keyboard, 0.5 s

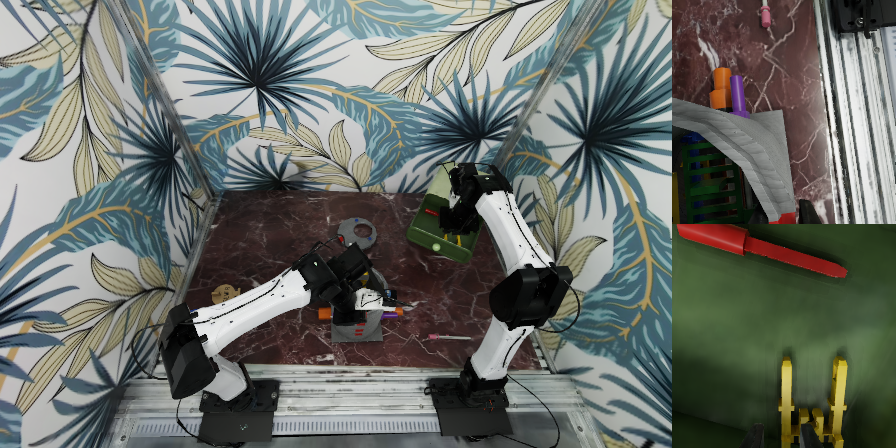R 356 676 502, 8 97 21, 98 -4 -17, 19. L 77 696 250, 47 88 -8, -9 -4 -99, 15. Camera 890, 1 79 61, 100 -2 0

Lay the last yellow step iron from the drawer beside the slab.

R> d2 f6 w2 x1 L> a2 r6 w1 z25
